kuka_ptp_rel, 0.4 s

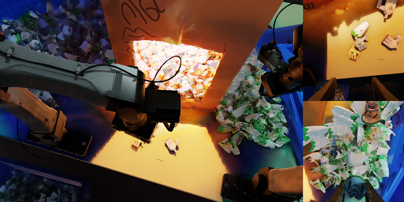R joints 4 87 65 -60 -5 -28, 287 -277 122, 13 9 -99, 53 -85 -1, 30. L joints -77 87 65 -67 -2 -69, 63 62 117, 3 0 -100, -14 -99 0, 56. Camera -113 -30 717, 41 12 -90, 27 -96 0

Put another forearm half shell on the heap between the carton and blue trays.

R: PTP_REL {A1 0.21, A2 1.40, A3 0.52, A4 0.80, A5 0.11, A6 2.14}
R: GRIP(25.1)
L: PTP_REL {A1 0.13, A2 0.95, A3 -0.73, A4 1.60, A5 0.13, A6 0.79}
L: GRIP(56.1)
